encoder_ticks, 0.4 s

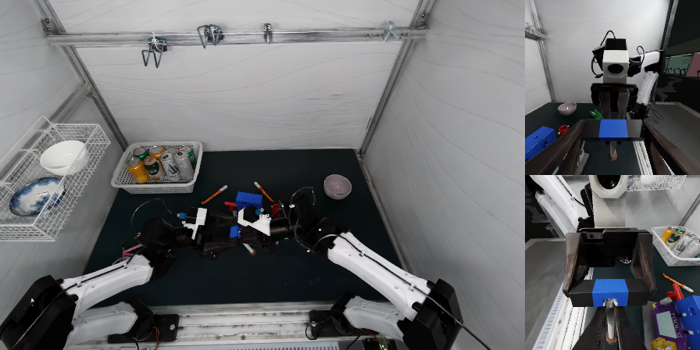R joints 40 64 51 -18 -44 -21, 169 -4 258, 2 93 -37, 100 -3 -1, 10. L joints -36 67 25 58 54 -13, 171 19 285, -1 -99 17, -100 1 2, 72. Camera -138 -58 879, 65 -1 -76, -2 -100 -1
2506,2774,2633,1848,1550,1809,10,1635,2814,2330,2712,2662,1895,72

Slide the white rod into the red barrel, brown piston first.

2492,2761,2630,1829,1535,1801,0,1652,2751,2374,2511,2698,1971,61
